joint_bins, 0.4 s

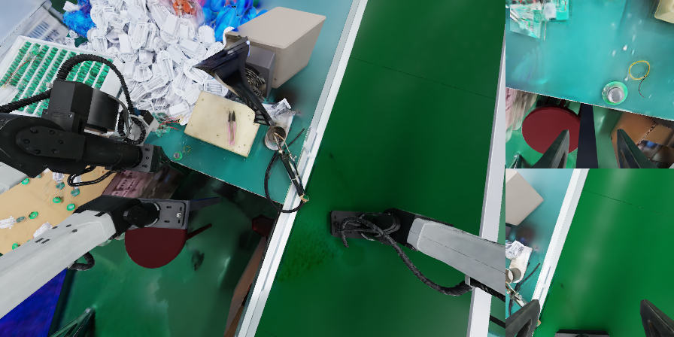R joints -12 78 98 -84 -7 -10, 276 -350 306, 44 3 -90, 0 -100 -3, 94. L joints -5 59 30 -54 2 0, 153 292 45, 11 -4 -99, -8 -100 3, 45. Camera 74 4 442, 17 3 -99, 5 -100 -2

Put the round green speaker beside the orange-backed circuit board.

128 128 128 128 128 128 255 109 137 134 130 127 121 126
